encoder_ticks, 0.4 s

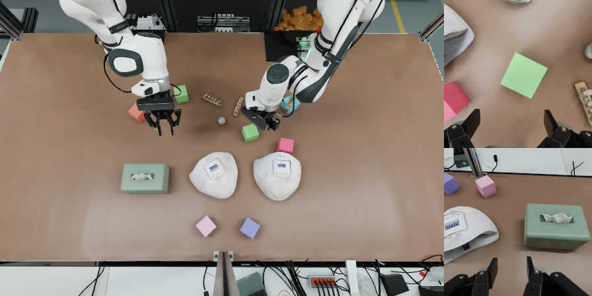R joints 0 1 30 -137 -68 162 88, 513 -219 208, 61 3 -79, 7 -100 2, 45. L joints -14 15 -26 -128 12 141 -4, 420 181 104, 0 1 -100, -72 -70 -1, 88. Camera 872 2 1065, -32 0 -95, 0 100 0
2049,2055,2394,489,1279,3887,3047,45,1885,2223,1754,594,2189,3650,2002,88

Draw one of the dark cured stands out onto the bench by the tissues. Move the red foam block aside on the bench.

2075,2186,2400,575,910,3877,3325,46,1909,2195,1774,577,2158,3651,1960,89
